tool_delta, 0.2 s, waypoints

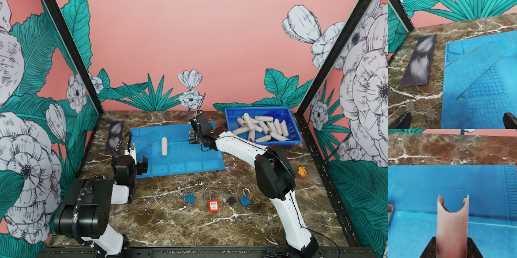R 20 791 616, -20 73 66, 98 13 16, 28. L -268 810 502, -17 43 89, 98 19 10, 96. Camera 891, 1 77 64, 100 -1 0

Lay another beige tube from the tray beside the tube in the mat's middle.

R518457498506511509480 L500500500
